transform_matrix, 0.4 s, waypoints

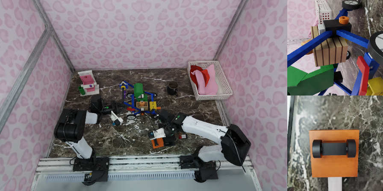R 129 -110 69, -3 25 -97, 98 20 2, 93. L 318 118 115, 29 -93 -21, -6 20 -98, 0. Camera -178 11 986, 55 -1 -83, -2 -100 0
right matrix: -0.197 0.980 -0.028 0.129 0.948 0.198 0.250 -0.110 0.251 0.023 -0.968 0.069; gripper: 0.093
left matrix: -0.956 -0.064 0.287 0.318 -0.294 0.202 -0.934 0.118 0.001 -0.977 -0.212 0.115; gripper: 0.000

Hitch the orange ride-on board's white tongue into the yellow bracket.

right matrix: -0.203 0.978 -0.048 0.124 0.944 0.208 0.255 -0.096 0.259 0.006 -0.966 0.019
left matrix: -0.956 -0.062 0.287 0.318 -0.294 0.202 -0.934 0.118 -0.001 -0.977 -0.211 0.115
